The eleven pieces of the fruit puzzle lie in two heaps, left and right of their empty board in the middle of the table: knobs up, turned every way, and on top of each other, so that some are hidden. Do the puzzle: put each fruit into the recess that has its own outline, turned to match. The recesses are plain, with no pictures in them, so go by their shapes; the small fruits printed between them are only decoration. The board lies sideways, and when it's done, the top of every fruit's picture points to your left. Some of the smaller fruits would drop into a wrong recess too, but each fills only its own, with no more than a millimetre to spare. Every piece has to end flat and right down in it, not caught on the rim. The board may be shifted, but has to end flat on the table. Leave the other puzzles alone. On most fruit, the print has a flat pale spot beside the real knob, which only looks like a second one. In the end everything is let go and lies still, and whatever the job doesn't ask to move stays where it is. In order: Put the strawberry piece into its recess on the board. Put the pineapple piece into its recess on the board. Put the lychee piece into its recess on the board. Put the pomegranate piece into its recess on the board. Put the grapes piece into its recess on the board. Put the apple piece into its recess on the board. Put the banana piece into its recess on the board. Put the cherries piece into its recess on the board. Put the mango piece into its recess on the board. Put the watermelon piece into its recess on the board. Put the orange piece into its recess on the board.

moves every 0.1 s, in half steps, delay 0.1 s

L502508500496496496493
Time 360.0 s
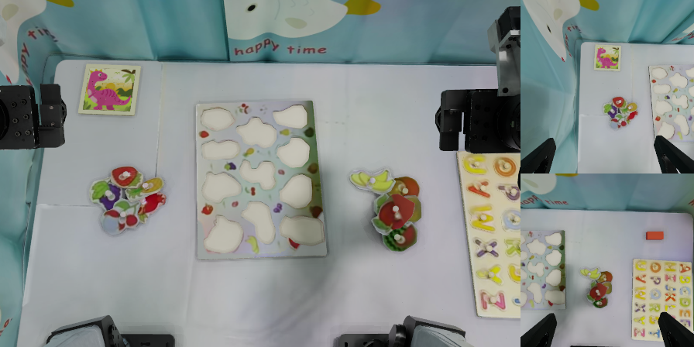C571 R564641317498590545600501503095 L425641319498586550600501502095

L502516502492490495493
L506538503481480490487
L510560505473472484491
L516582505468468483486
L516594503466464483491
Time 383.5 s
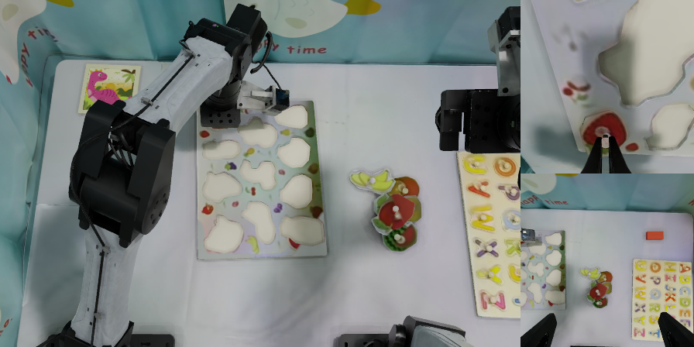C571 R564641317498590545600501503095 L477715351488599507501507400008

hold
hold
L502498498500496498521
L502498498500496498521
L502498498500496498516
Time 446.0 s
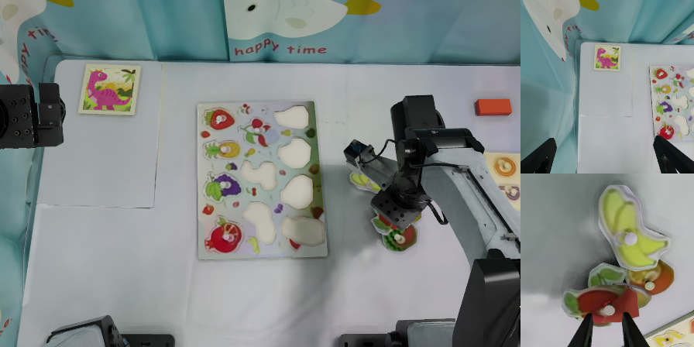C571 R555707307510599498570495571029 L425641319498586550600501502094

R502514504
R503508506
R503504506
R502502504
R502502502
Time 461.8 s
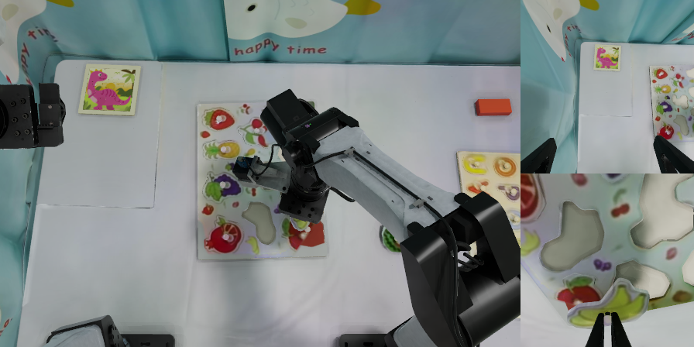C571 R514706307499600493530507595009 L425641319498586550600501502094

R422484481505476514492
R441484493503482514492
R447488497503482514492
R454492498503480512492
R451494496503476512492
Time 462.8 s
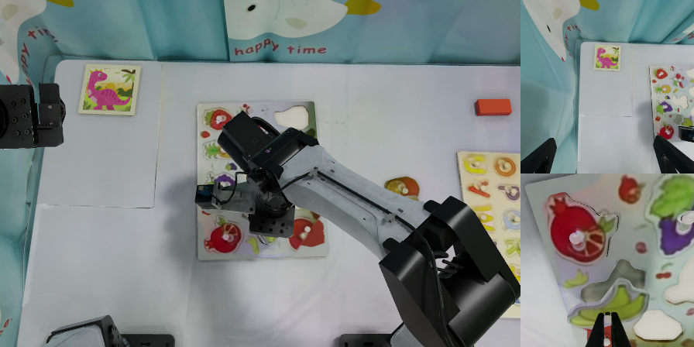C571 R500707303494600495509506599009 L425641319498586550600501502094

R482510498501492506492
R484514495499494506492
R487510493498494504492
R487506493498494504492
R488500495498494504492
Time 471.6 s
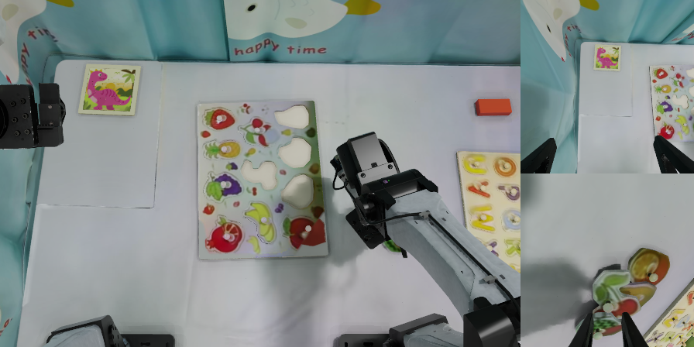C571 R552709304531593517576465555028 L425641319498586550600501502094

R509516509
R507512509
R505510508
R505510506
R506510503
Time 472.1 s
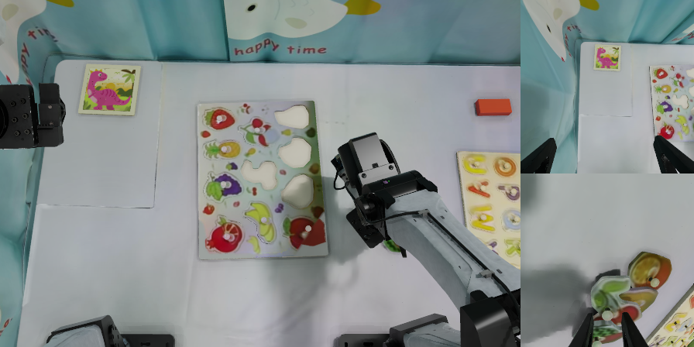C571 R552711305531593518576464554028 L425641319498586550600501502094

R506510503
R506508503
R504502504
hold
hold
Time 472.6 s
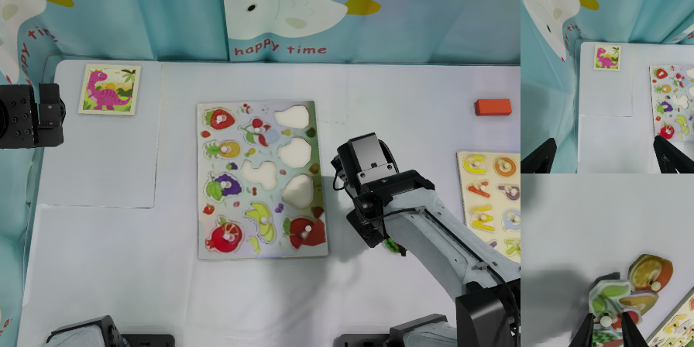C571 R553712305533593517575463555028 L425641319498586550600501502094

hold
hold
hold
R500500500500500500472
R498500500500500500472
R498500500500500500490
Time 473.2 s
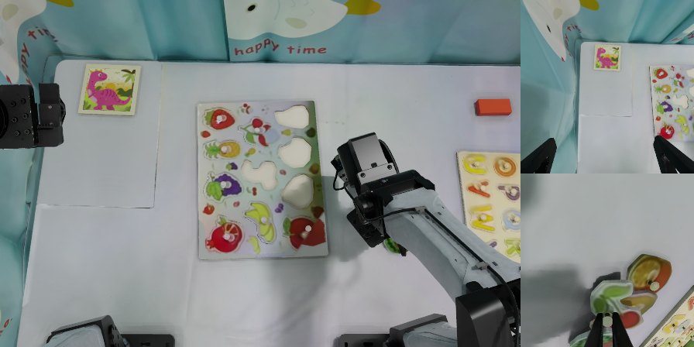C571 R553712306533593517575463555009 L425641319498586550600501502094

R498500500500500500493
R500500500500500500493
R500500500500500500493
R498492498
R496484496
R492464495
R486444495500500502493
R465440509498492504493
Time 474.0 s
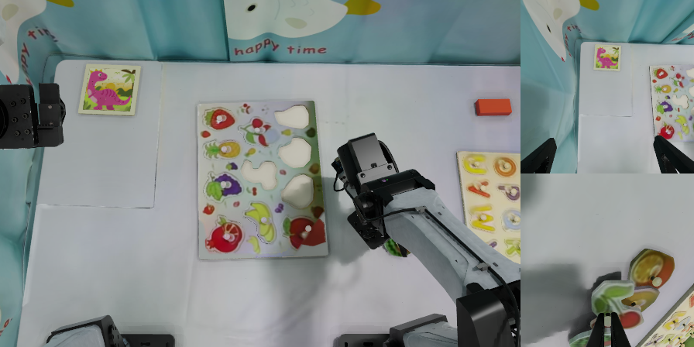C571 R553711304534593516574464556008 L425641319498586550600501502094

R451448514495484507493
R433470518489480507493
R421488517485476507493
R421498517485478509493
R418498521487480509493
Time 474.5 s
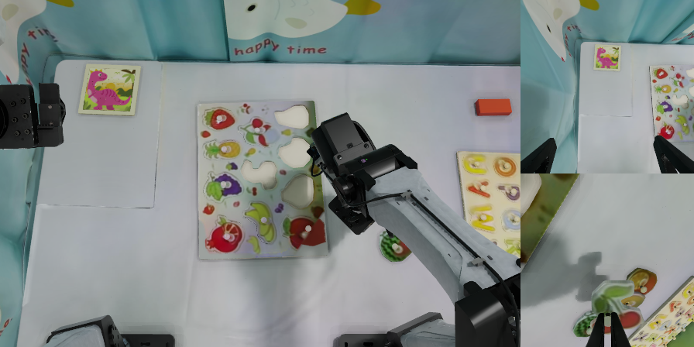C571 R542704309530594517568466565008 L425641319498586550600501502094

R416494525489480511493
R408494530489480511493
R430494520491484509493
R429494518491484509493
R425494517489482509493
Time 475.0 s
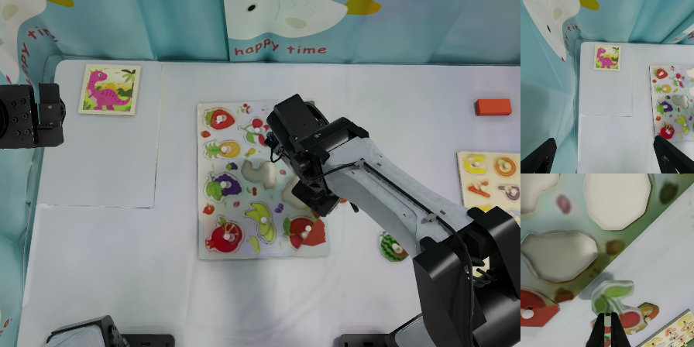C571 R528704316525596515561472574008 L425641319498586550600501502094

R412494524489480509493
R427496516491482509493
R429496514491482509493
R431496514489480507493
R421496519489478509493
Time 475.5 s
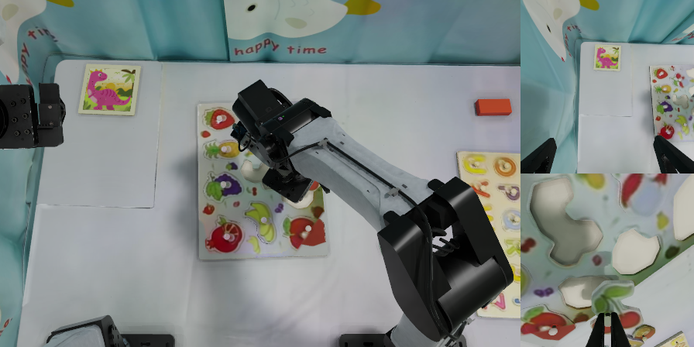C571 R514704322520597514553477581008 L425641319498586550600501502094

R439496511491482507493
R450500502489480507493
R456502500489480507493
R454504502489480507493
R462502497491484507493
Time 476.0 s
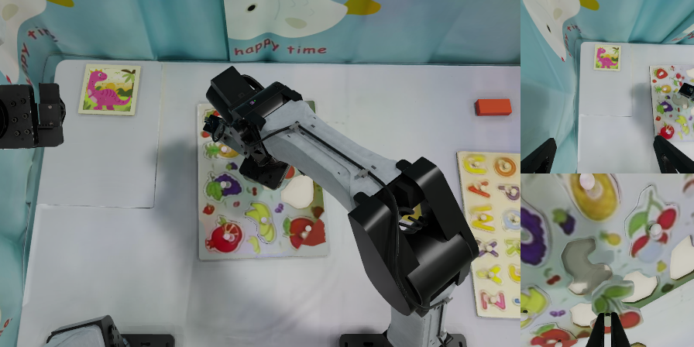C571 R505704326516598513545481587008 L425641319498586550600501502094

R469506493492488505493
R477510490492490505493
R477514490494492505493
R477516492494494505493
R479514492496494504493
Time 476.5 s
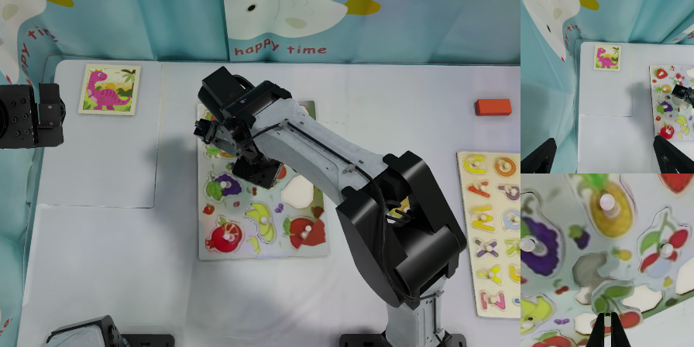C571 R501706326514598512540484590008 L425641319498586550600501502094

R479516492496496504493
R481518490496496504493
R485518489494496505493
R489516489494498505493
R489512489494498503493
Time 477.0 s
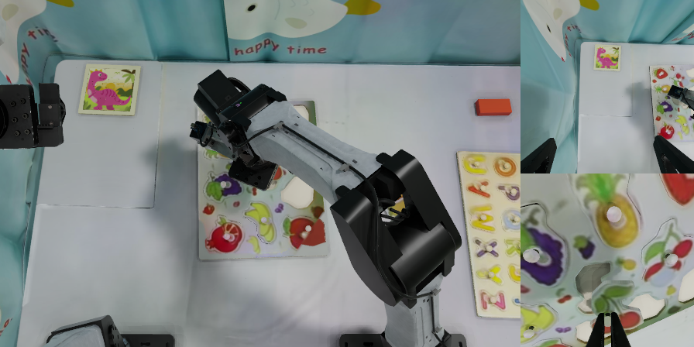C571 R500707326513598512539483591008 L425641319498586550600501502094

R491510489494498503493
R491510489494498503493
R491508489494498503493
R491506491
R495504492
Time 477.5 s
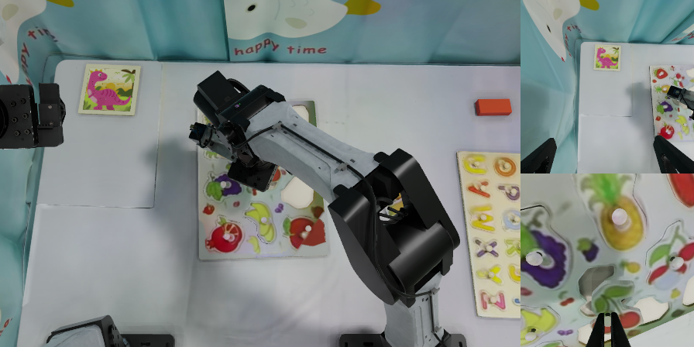C571 R499708326512599511539485591008 L425641319498586550600501502094

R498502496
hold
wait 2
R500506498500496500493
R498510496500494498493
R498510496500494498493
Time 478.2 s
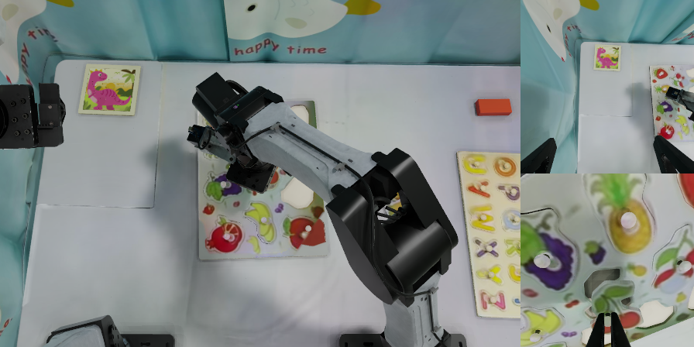C571 R498709325512599510538486592008 L425641319498586550600501502094

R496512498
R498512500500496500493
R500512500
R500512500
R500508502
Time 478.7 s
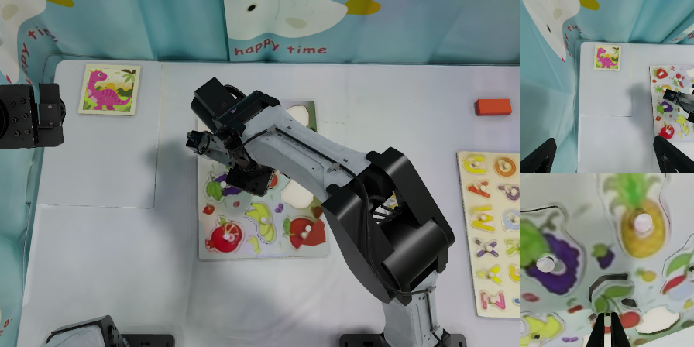C571 R498711324512599509535487593008 L425641319498586550600501502094

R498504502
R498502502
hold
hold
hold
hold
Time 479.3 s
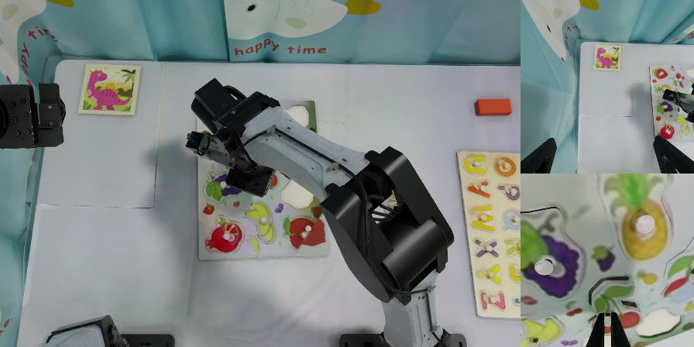C571 R498712324512599510535487593008 L425641319498586550600501502094

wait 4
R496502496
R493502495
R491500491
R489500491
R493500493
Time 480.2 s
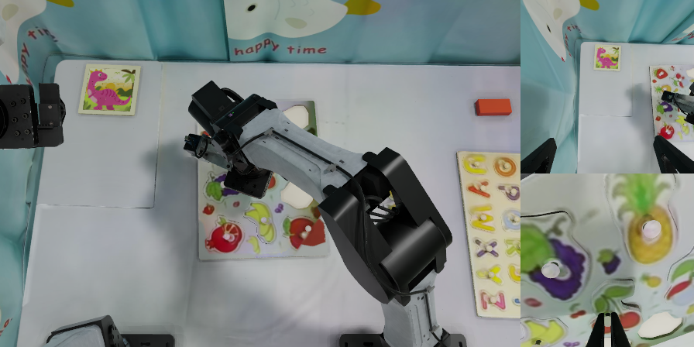C571 R497712324512599510534487593008 L425641319498586550600501502094

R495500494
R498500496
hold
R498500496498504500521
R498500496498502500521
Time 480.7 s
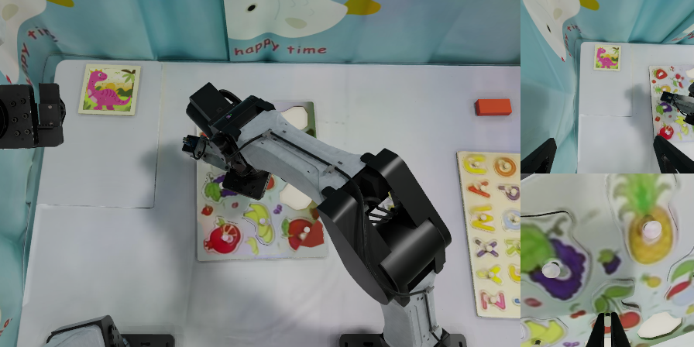C571 R496712323512599510534486593010 L425641319498586550600501502094

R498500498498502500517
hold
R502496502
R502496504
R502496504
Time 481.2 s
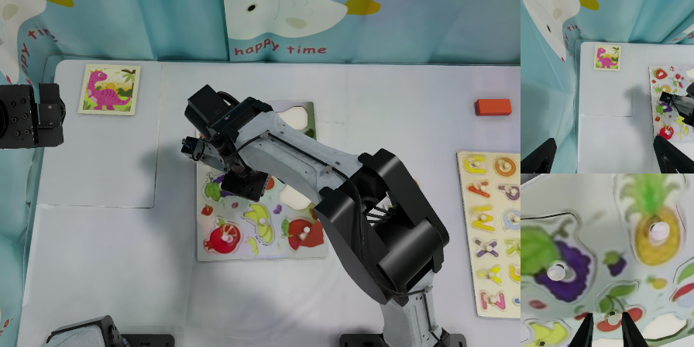C571 R496712322512599509535487593028 L425641319498586550600501502094

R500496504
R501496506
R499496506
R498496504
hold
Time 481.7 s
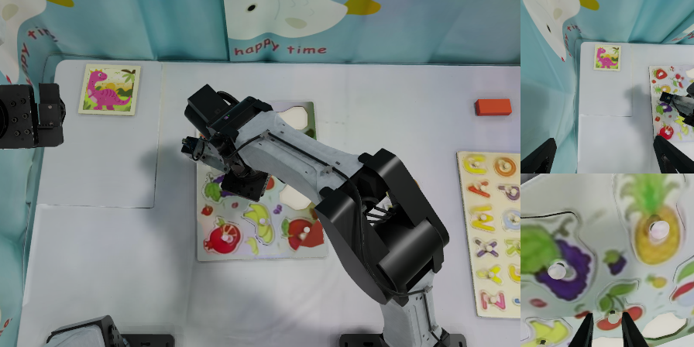C571 R496712322512599509535488593028 L425641319498586550600501502094

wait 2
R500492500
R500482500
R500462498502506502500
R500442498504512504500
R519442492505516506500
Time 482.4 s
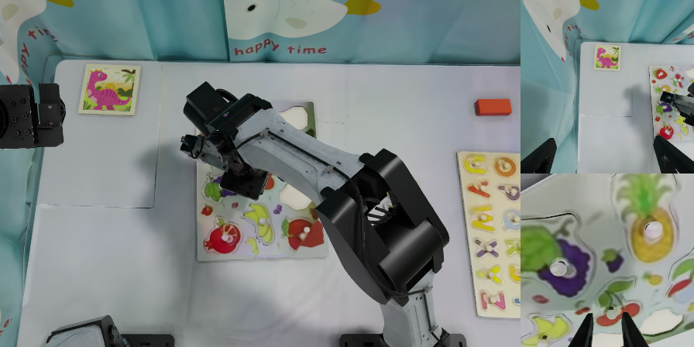C571 R496710322512599508536488593028 L425641319498586550600501502094

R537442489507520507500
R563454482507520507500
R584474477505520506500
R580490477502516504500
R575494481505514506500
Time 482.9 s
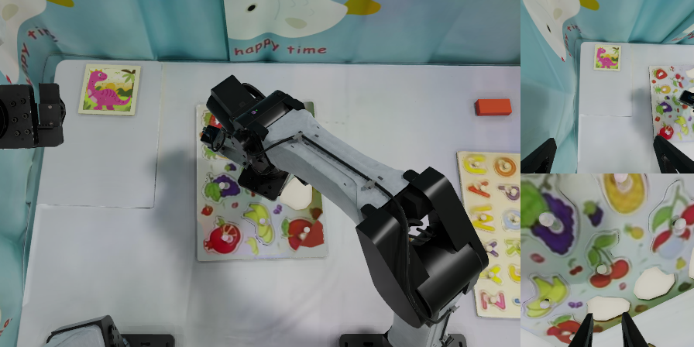C571 R506703320511599508546487588028 L425641319498586550600501502094

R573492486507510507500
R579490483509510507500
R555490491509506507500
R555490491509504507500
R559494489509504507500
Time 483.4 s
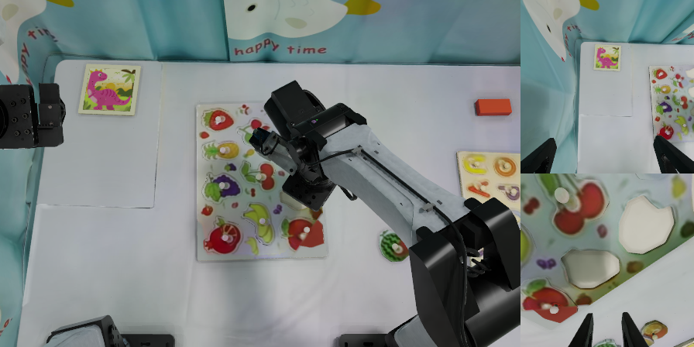C571 R522703316511599508556487582028 L425641319498586550600501502094

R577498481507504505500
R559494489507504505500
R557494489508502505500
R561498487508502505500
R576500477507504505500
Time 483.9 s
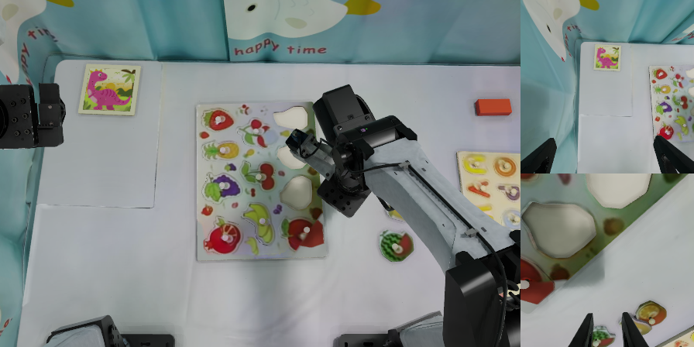C571 R535703313509599509561487578028 L425641319498586550600501502094

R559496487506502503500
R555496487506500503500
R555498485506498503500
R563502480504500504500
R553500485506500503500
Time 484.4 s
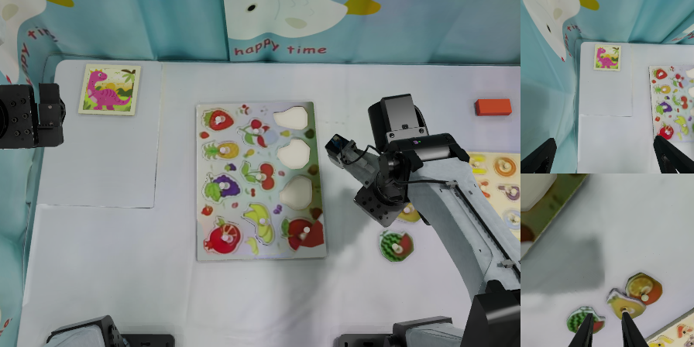C571 R550702309508599509567488573028 L425641319498586550600501502094

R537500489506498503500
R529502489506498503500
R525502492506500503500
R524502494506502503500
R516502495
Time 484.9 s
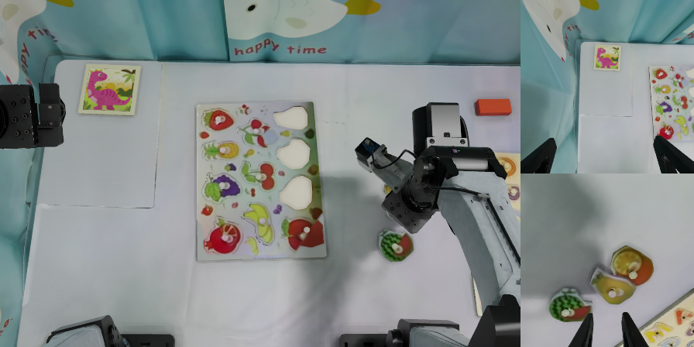C571 R559702307507599510571488570028 L425641319498586550600501502094

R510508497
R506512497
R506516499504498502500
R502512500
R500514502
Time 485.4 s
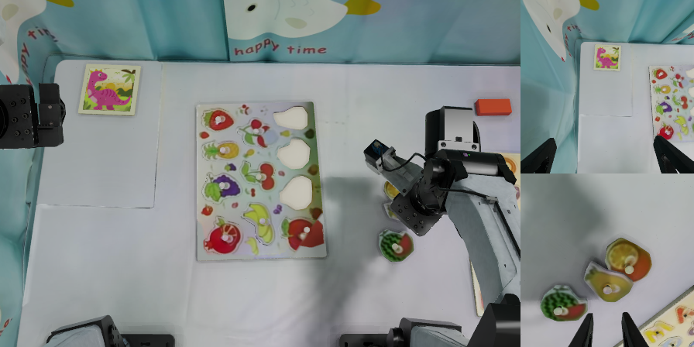C571 R561704307507599511571488569028 L425641319498586550600501502094

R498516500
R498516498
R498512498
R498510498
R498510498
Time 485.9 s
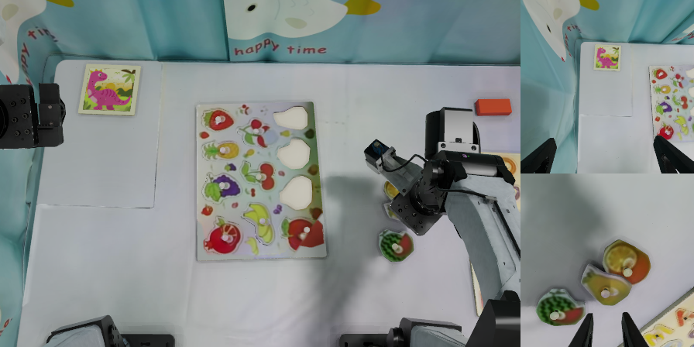C571 R561705307507599512571487569028 L425641319498586550600501502094

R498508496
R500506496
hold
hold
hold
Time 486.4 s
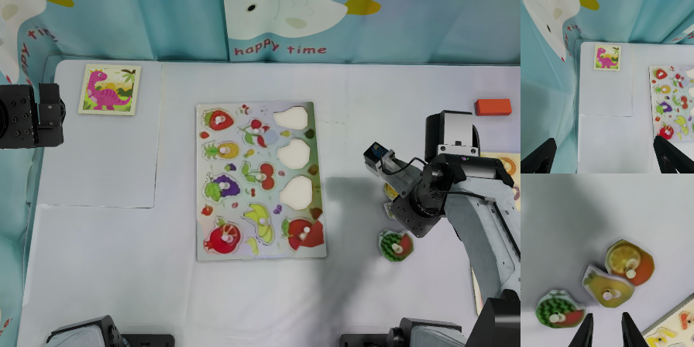C571 R561706307506599512571488569028 L425641319498586550600501502094

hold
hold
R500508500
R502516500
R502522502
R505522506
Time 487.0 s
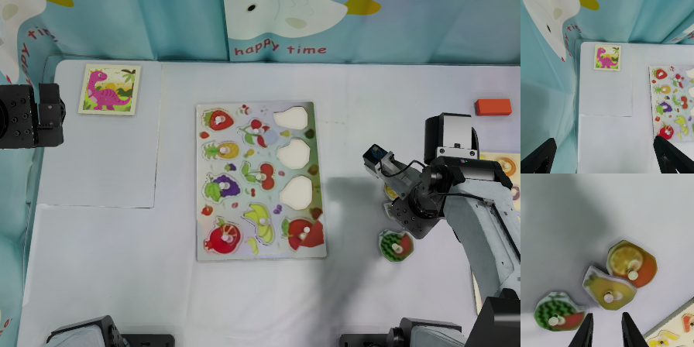C571 R561707307506599512571487569028 L425641319498586550600501502094

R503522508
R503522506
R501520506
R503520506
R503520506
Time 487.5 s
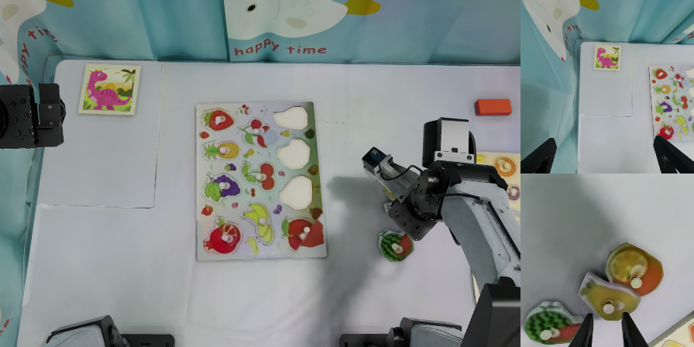C571 R562711307506599512571487569028 L425641319498586550600501502094

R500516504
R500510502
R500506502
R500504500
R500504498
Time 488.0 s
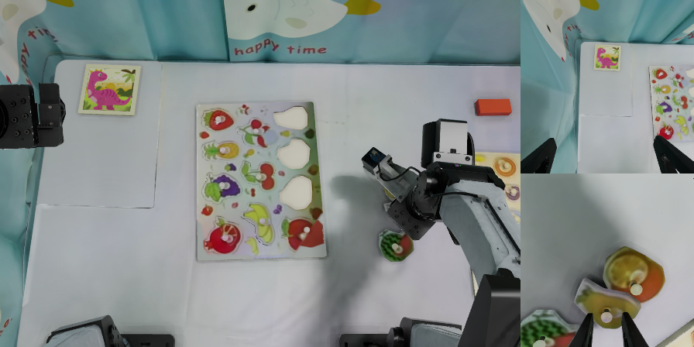C571 R562712308506599513571487569028 L425641319498586550600501502094

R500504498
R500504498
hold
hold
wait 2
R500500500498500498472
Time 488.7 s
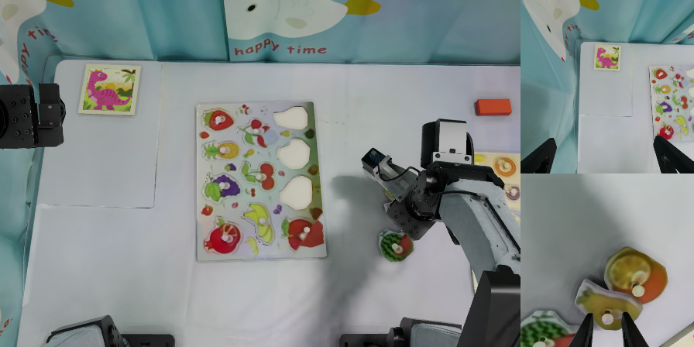C571 R562713308506599512571487569028 L425641319498586550600501502094

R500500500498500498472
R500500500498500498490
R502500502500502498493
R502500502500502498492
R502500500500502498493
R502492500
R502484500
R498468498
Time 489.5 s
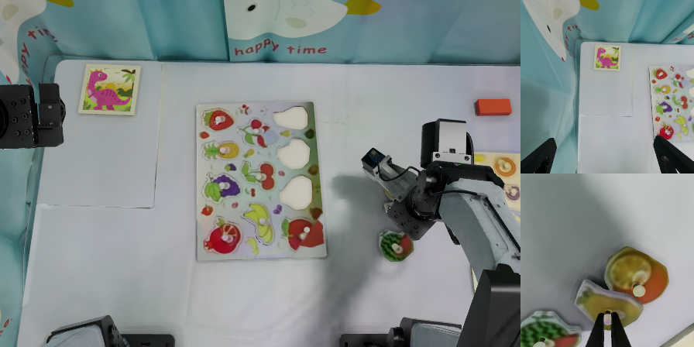C571 R562713307506599512571488569009 L425641319498586550600501502094

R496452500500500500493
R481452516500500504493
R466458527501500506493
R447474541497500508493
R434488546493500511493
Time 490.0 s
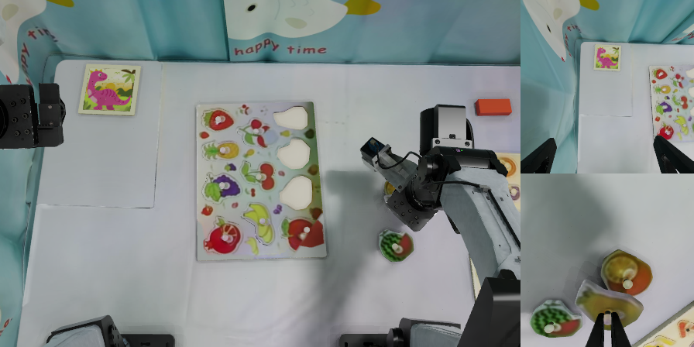C571 R560707310506599510571488570008 L425641319498586550600501502094

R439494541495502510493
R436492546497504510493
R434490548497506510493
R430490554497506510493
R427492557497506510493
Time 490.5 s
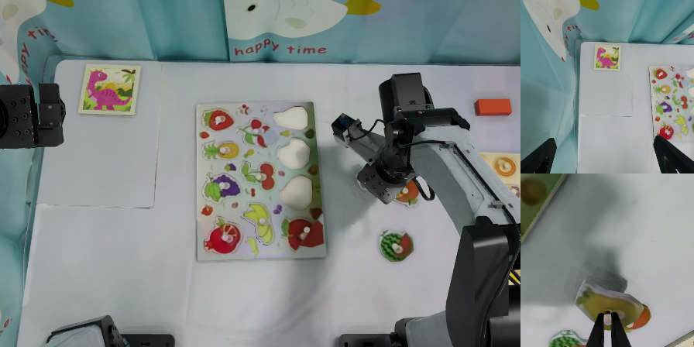C571 R548707320502600506570494571008 L425641319498586550600501502094

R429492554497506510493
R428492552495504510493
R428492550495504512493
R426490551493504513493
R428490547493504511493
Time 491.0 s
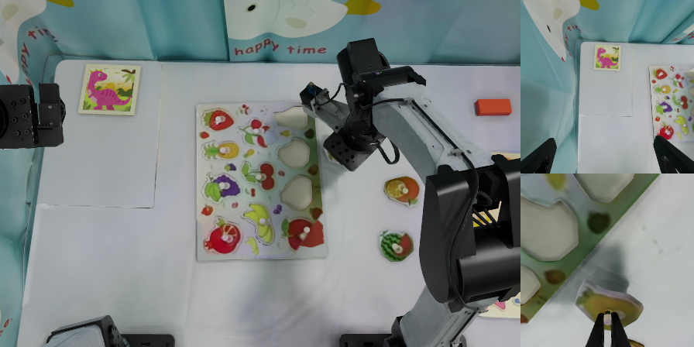C571 R535707333498600504571499571008 L425641319498586550600501502094

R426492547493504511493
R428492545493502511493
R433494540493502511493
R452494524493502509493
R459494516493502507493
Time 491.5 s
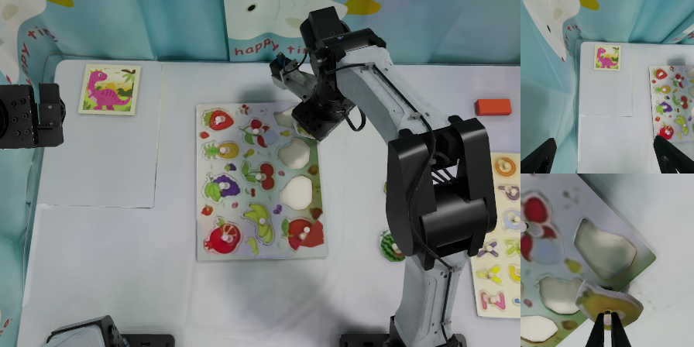C571 R522707345494600502571503571008 L425641319498586550600501502094

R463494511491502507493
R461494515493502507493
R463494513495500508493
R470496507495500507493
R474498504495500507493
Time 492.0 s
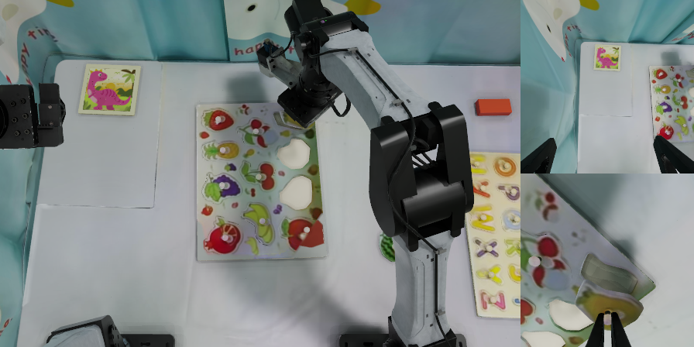C571 R516707349492600499571506570008 L425641319498586550600501502094

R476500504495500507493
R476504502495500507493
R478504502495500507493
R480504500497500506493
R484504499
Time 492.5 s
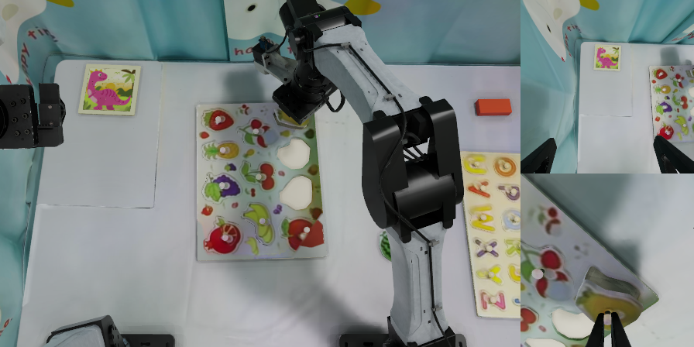C571 R514709351490599497572509569008 L425641319498586550600501502094

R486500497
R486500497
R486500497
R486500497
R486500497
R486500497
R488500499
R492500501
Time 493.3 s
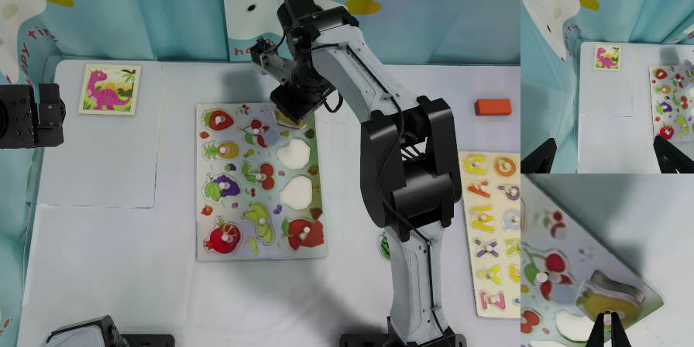C571 R513709351489599496571511569008 L425641319498586550600501502094

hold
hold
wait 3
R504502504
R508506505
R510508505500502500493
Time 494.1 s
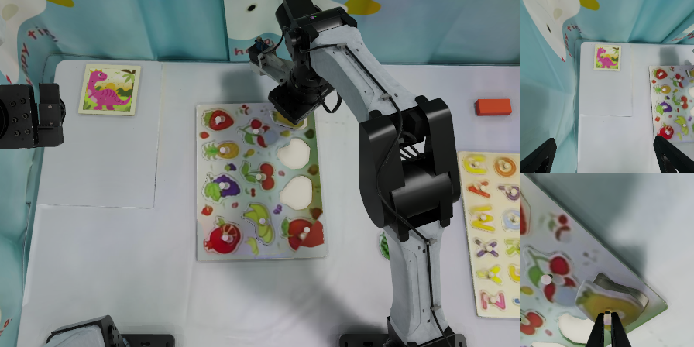C571 R512709351488599496571512569008 L425641319498586550600501502094

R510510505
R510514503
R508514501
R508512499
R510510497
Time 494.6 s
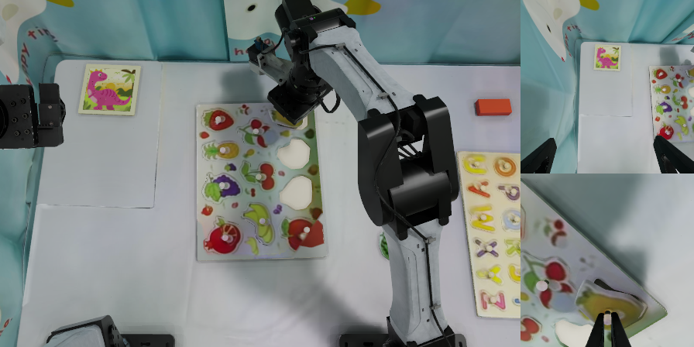C571 R511711352487599497571511569008 L425641319498586550600501502094

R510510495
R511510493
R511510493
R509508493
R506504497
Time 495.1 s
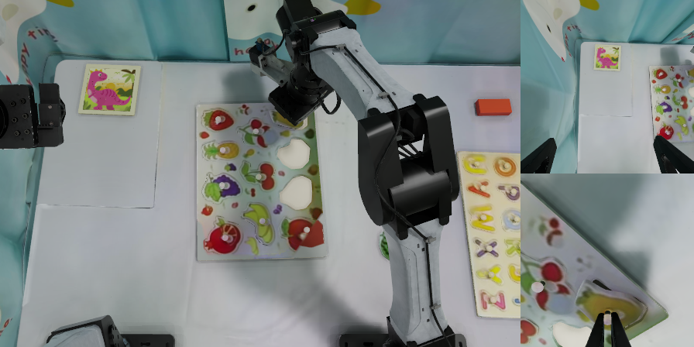C571 R512712351488599497572511569008 L425641319498586550600501502094

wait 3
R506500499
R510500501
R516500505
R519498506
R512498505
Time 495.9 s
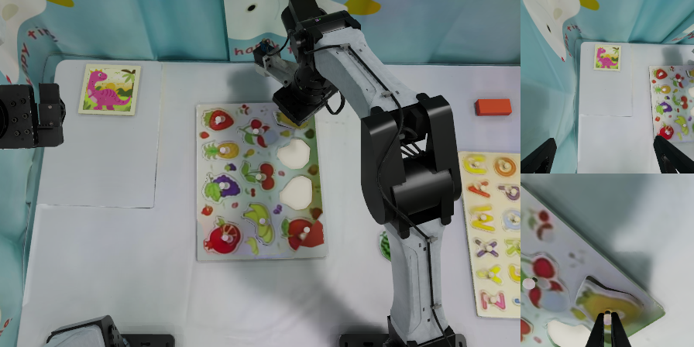C571 R514712352487599496572512568008 L425641319498586550600501502094

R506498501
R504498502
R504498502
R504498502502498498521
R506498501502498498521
